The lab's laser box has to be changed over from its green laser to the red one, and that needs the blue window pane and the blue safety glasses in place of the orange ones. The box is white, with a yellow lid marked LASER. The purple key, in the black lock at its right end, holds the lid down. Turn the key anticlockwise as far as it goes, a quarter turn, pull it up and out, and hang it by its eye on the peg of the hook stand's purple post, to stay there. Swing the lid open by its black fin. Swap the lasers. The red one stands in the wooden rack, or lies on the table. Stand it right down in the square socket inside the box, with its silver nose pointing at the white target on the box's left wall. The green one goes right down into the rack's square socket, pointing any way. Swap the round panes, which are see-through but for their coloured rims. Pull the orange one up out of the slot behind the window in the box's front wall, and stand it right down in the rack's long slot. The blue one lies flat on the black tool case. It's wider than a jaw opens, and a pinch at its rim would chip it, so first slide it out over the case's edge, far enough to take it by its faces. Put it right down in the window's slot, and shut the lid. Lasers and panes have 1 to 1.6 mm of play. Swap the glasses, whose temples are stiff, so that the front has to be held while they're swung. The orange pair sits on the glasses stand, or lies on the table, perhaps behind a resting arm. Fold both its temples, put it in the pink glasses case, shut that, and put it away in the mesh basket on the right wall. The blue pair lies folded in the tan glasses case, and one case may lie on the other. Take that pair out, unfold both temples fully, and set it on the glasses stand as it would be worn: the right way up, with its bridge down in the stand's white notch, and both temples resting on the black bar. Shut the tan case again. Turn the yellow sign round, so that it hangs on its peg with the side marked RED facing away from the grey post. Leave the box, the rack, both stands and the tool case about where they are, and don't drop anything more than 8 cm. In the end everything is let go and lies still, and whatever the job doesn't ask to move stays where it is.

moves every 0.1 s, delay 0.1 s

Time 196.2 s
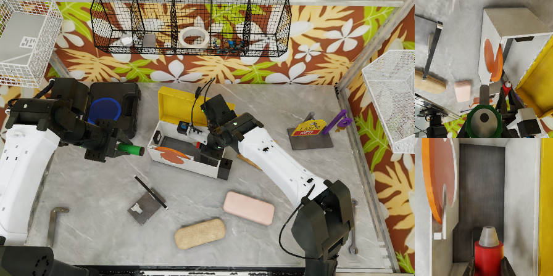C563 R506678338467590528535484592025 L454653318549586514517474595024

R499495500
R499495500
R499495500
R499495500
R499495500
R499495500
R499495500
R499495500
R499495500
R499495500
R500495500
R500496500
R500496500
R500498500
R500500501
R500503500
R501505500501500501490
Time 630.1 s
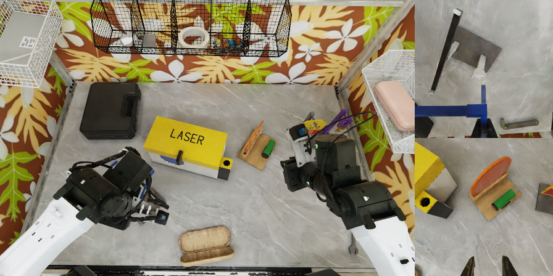C563 R562655308485580558597500525028 L448670286490599510471507405005

R497498505 L504509479495527507497
R497498505 L504509479495527507497
R497498505 L508512485496524506497
R497498505 L511515489496520504497
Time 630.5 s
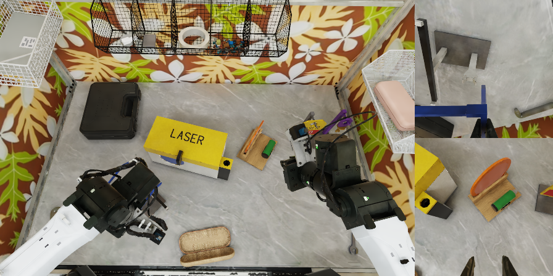C563 R562655308485580558597499525028 L447672284482598513446501416005

R497498505 L512513491496514502497
R497498505 L513512493495509500497
R497498505 L514511494495505499497
R497498505 L514512493494503498497
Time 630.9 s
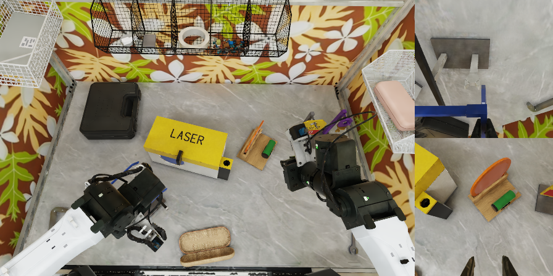C563 R561655308485580558597499525028 L448675285480596517434499425005

R497498504 L514512492494501498497
R497499503 L514512492494501498497
R498500502 L514512492494500498497
R499500501 L513511490494500498497
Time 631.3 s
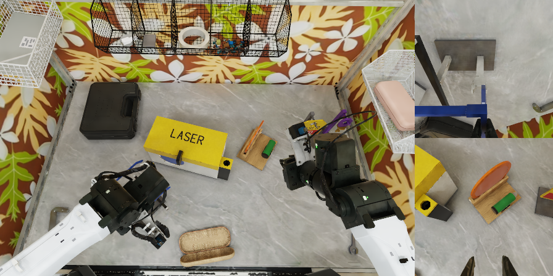C563 R561655309485579559597499526028 L450677287480596517433499426005

L511509488494500498497
L510507487494500498497
L509507485494500498497
L509507485494500498497
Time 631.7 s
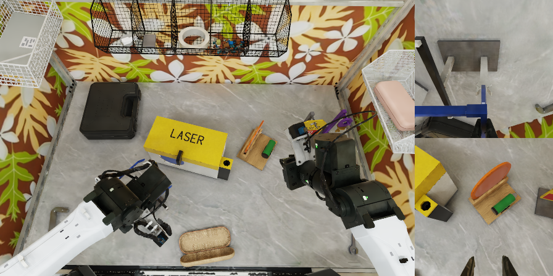C563 R561654309485579559597499526028 L451678288480596518433499426005

L509507485493500498497
L509506485493500498497
L509506485493500498497
L509506485494500498497
L509506485494500498497
L509506485494500498497
L509506485493500497497
L509506485493500497497
L507505486494499498497
L506505487494499498497
L506505487494499498497
L505505487494499498497
L505505487494499498497
L506505487494499498497
L506505487494499498497
L506505487494499498497
L506505487494499498497
L506505487494499498497
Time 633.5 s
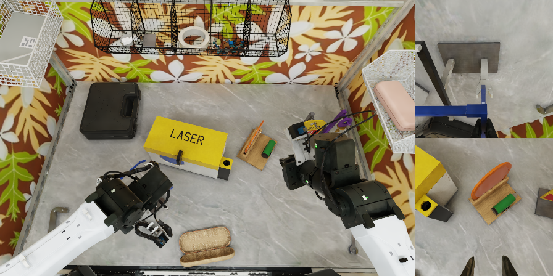C563 R561654309485579559597499526028 L451678288480596517432499426005

L504504489495499499497
L502503492496499499497
L500501495
L500500497
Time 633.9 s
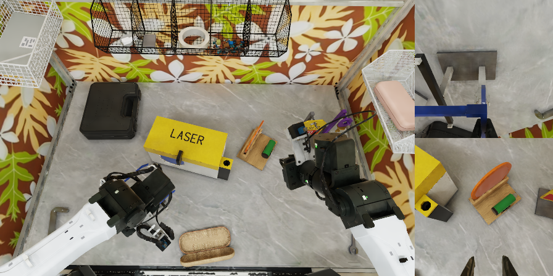C563 R561654309485579559597499526028 L453679285481597514432497426005

L499500497
L499500498
L499500498
L499500498
L499500498
L499500498
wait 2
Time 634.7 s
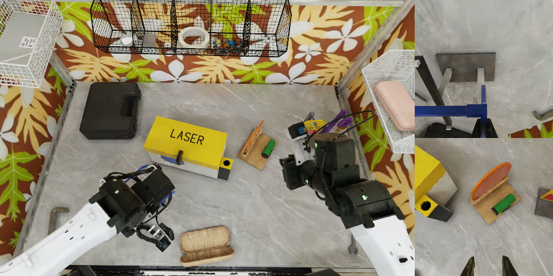C563 R561654309485579559597499526028 L453679285481597513432497426005

hold
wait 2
L502505501501499500497
L503510502502499500497
L504514503
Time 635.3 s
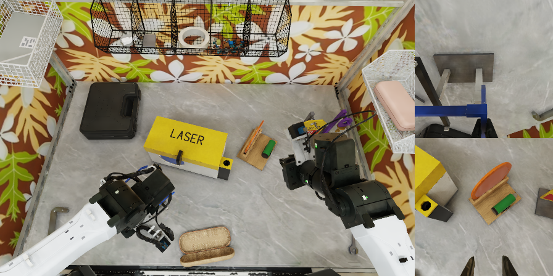C563 R561654309485579559597499526028 L452680284481597512433496426005

L506516505504500499497
L506515507504500499497
L505513507504500499497
L505511508503500499497
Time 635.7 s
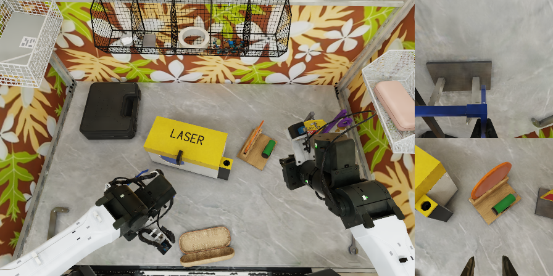C563 R561655309485579559597499526028 L452686283480597511434495425005

L505507508503500499497
L505507507503500499497
L504507507503500499497
L503509506
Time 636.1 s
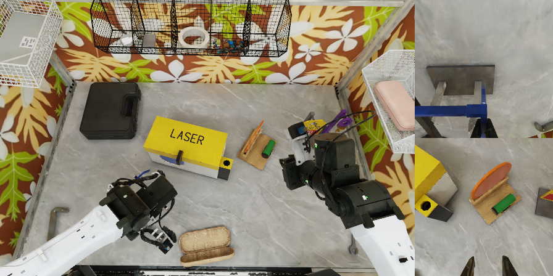C563 R561655309485579559597499526028 L453688283481597512434496425005

L503508506
L502506505
L501504504
L501502503
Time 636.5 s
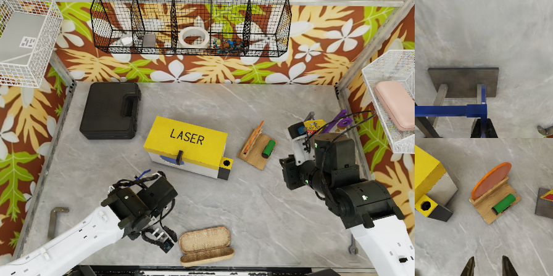C563 R561655309485579559597499526028 L453689284482597513434498425005

L501502503
L500502503
L500502503
L500502503
L501502503
L501502503
L501502503
L501501502
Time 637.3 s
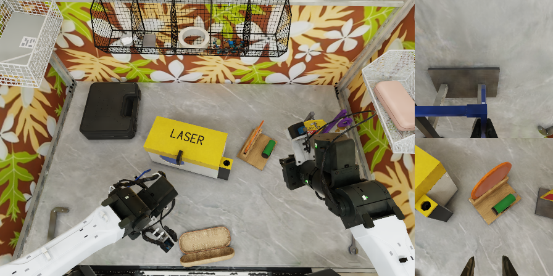C563 R561655309485579559597499526028 L453689284481597514434498425005

L501501502
hold
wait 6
L500500500500500500523
L500500500500500500523
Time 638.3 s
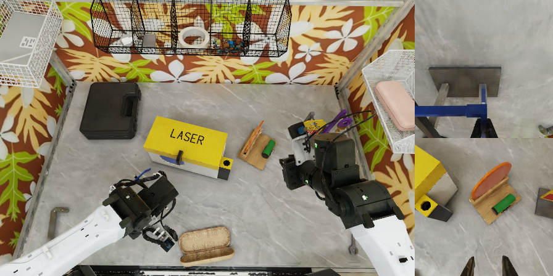C563 R561655309485579559597499526028 L453690285481597514434498425007

L500500500500500500517
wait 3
L500490500
L500481500
L503472498500499499500
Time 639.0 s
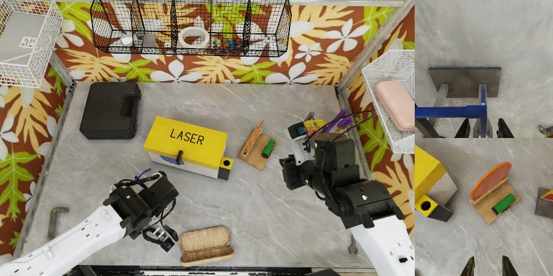C563 R561655309485579559597499526028 L453689285480597514434497425026

L507465497501497498500
L517468489500491495505
L525473480499485493505
L521481481498485493500
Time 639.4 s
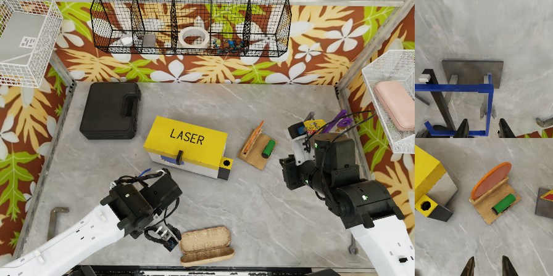C563 R561655309485579559597499526028 L459681283483597515436501423031

L524485479498481492500
L527487478497478492500
L524489482498482493500
L528490481498480491507
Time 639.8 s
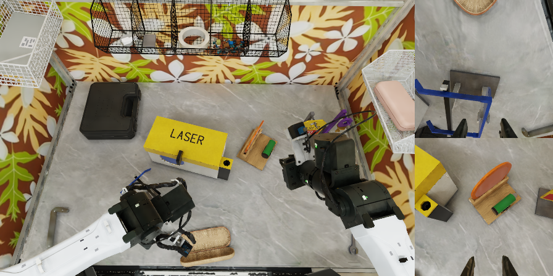C563 R561655309485579559597499526028 L465678277487598512447504415031

L529491480498477490507
L525492484498481492500
L529493483499480490500
L532495481499478489500
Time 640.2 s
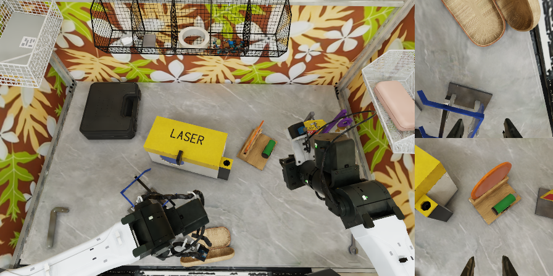C563 R561655309485579559597499526028 L473677271492599509464506407038

L528495485499482491500
L534497485499481489506
L538499485500478488506
L532498489500482489500
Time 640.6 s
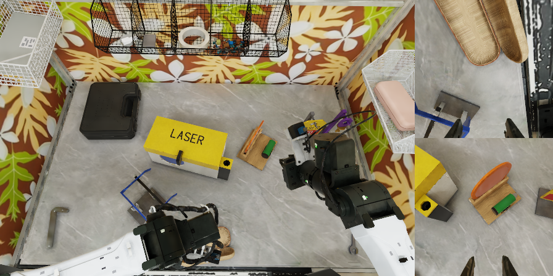C563 R561655309485579559597499526028 L481678264497600508479507402043

L536501486500481488500
L539503486500478486500
L535502490500481488500
L535504489500482488500
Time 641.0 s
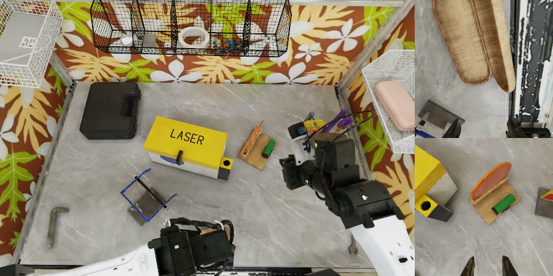C563 R561655309485579559597499526028 L488681258502600508493508401043

L533505491500483489500
L532505491500483489500
L528505492500486490500
L521506497500489492500
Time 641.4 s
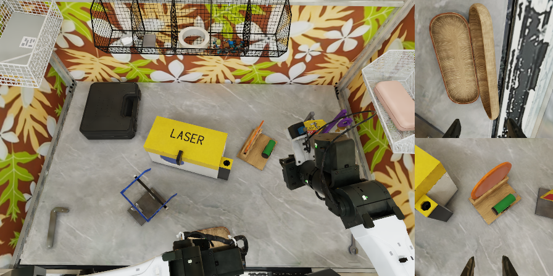C563 R561655309485579559597499526028 L495684254507599509508508401043

L515508501500492494500
L510510502500495496500
L508510501500497497500
L507509501501498497500
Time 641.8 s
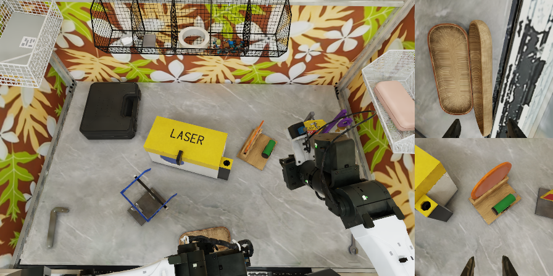C563 R561655309485579559597499526028 L498687253510599509515507401043

L508508501501498496500
L507508501501498497500
L508506502500498497500
L507503502500498497500
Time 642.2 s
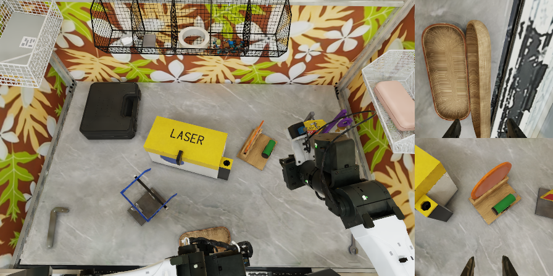C563 R561655309485579559597499526028 L499690252511599509516507402043

L506501502
L505500502
L505500502
L504500502
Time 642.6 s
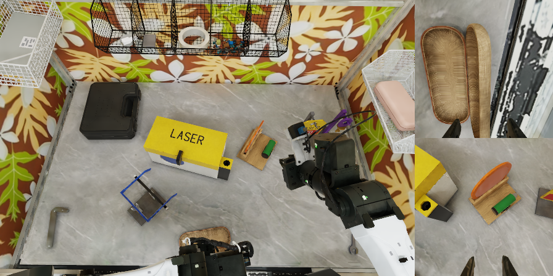C563 R561655309485579559597499526028 L499691252512599509517507402043

L504500502
L503500502
L503499502
L503499502
L503499502
L503499502
L504499502
L503499502
L503499501
L502500501
L502499501
L502499502
L502500502
L502500501
L502500501
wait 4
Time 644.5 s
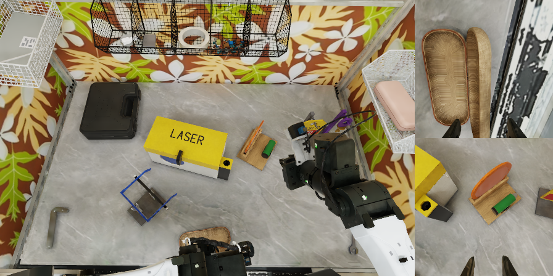C563 R561655309485579559597499526028 L500691252513599509518507402043

hold
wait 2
L502505499497500498500
L503511498494500496500
L502517498495500496500
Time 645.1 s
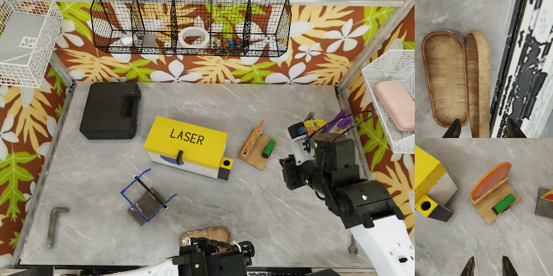C563 R561655309485579559597499526028 L501692252514599508518506402043

L502518501497500497500
L504515502498501497500
L505509502
L504508503
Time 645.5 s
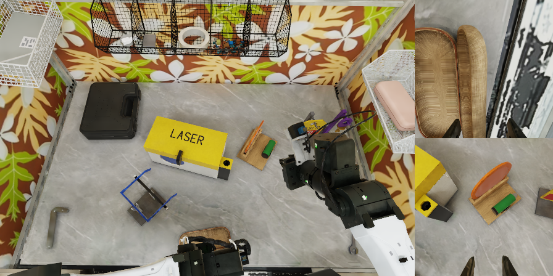C563 R561655309485579559597499526028 L500698252515599505519502402043

L503507502
L501509503
L500510503
L500510503
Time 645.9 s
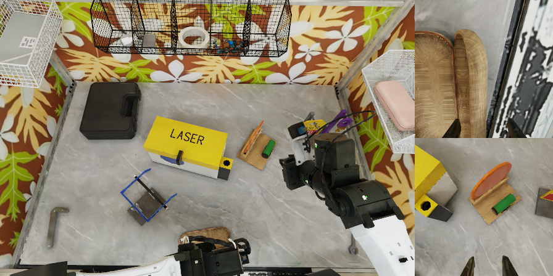C563 R561655309485579559597499526028 L501700252516599504519501402043

L501508503
L501505502
L501502502
L500501502
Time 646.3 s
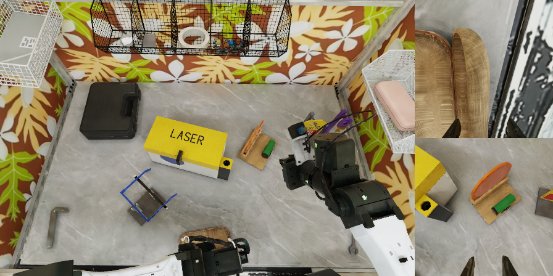C563 R561655309485579559597499526028 L501702252517599504519501402043

L499501502
L499501502
L499501502
L499500502
L499501502
L499501502
L499500502
L499500502
L499500502
L499500502
L499500502500501501495
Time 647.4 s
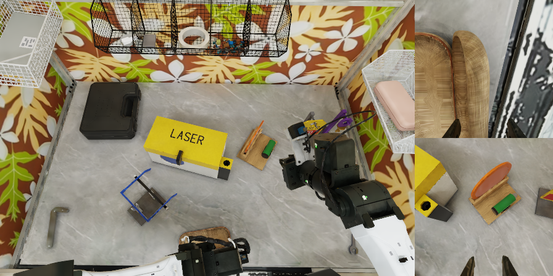C563 R561655309485579559597499526028 L501702252517598504519501402043

L499500501500501501495
L499500501500501500494
L499500500500501500494
L499499500500501500494
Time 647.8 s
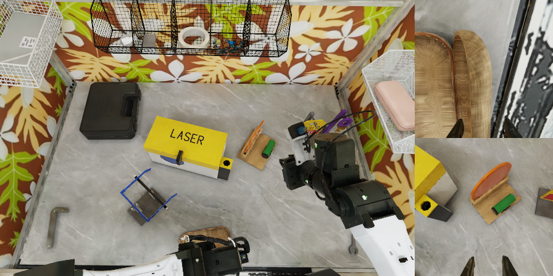C563 R561655309485579559597499526028 L501703252517598504518501402036

L499499500500500500494
L499499500500500500494
L499499500500500500494
L499499500500500500494
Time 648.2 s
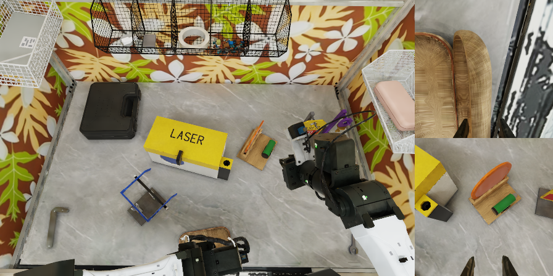C563 R561655309485579559597499526028 L501703252517598504518501402027

L499499500500500500494
L499499500500500500494
L499500500500500500494
L499499500500500500494
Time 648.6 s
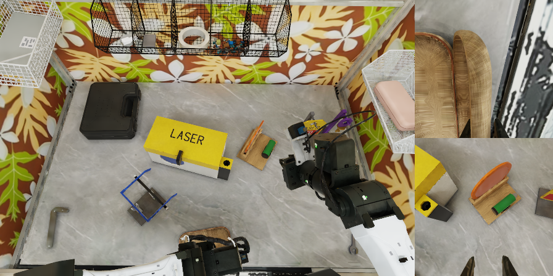C563 R561655309485579559597499526028 L501703252517598504518501402018

L499499500500500500494
L500499500500500500495
L500499501500500500495
L500499500500500500495
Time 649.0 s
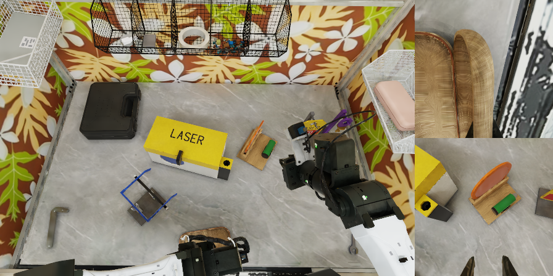C563 R561655309485579559597499526028 L501703252517599504518501402011

L500499500500500500495
L500499501500500500495
L500499501501500500507
hold
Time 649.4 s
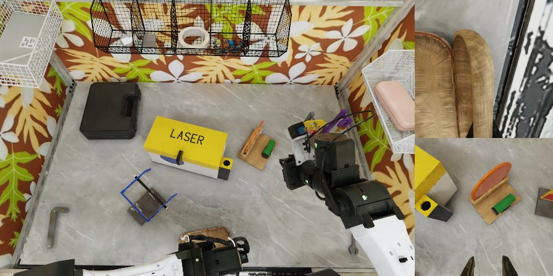C563 R561655309485579559597499526028 L501703252517599504518501402011

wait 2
L500498502497500499500
L499498502493500499500
L499496504488499498500
L500495504484499497500
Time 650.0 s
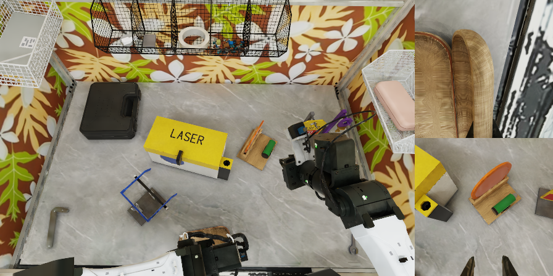C563 R561655309485579559597499526028 L501703253518598500519497402011

L500494504482499496500
L501494502480500496500
L502494499479501496500
L504494498479502495500
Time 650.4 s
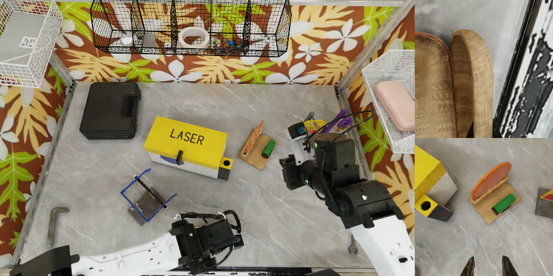C563 R561655309485579559597499526028 L500702255521597485523480405011

L503494498478501495500
L503495498478501495500
L503495499478501495500
L503496499478501494500
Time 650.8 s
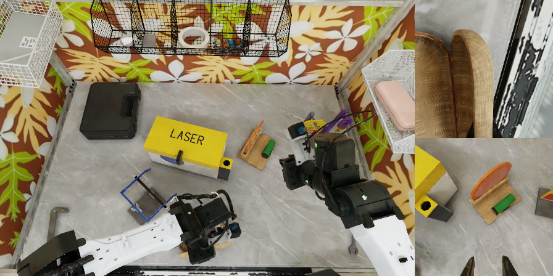C563 R561655309485579559597499526028 L500700256525591467524461411011

L502496499479501494500
L502496500479501494500
L502497501479501493500
L502497502479500493500
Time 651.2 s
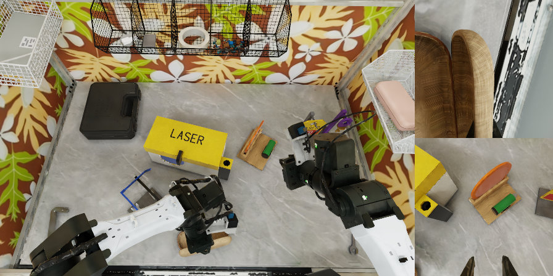C563 R561655309485579559597499526028 L501700257531581449523442422011

L501497502479500493500
L501497502480500493500
L501497501483501494500
L501497500486501495500
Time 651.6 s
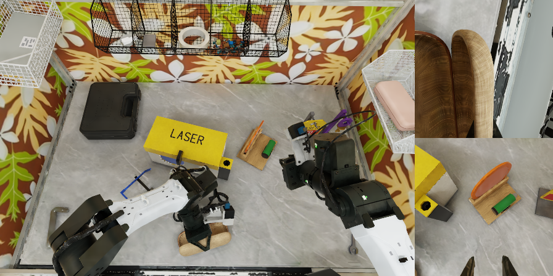C563 R561655309485579559597499526028 L501699259537565434521425438011

L501497499491501497500
L501497498495501498500
L501497498497501498520
L502497498497500499520
